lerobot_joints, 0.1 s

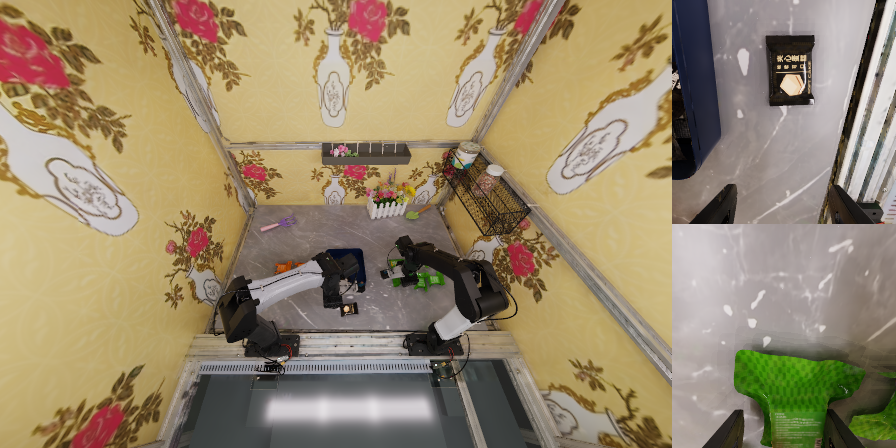R joints 15 94 53 -50 1 -80, 252 -239 25, 0 -2 -100, 100 9 0, 48. L joints -58 88 70 -69 3 28, 138 70 120, -3 -7 -100, -100 -8 3, 62. Camera -130 55 882, 64 1 -77, 0 -100 -1
{"right_j1.pos": 15.1, "right_j2.pos": 93.9, "right_j3.pos": 53.3, "right_j4.pos": -49.9, "right_j5.pos": 0.6, "right_j6.pos": -79.7, "right_grip.pos": 52, "left_j1.pos": -57.6, "left_j2.pos": 88.0, "left_j3.pos": 69.5, "left_j4.pos": -69.0, "left_j5.pos": 3.5, "left_j6.pos": 28.2, "left_grip.pos": 66}

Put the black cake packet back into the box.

{"right_j1.pos": 14.2, "right_j2.pos": 90.6, "right_j3.pos": 57.9, "right_j4.pos": -57.6, "right_j5.pos": 0.2, "right_j6.pos": -80.7, "right_grip.pos": 53, "left_j1.pos": -63.0, "left_j2.pos": 94.4, "left_j3.pos": 72.7, "left_j4.pos": -63.8, "left_j5.pos": 2.2, "left_j6.pos": 20.4, "left_grip.pos": 66}
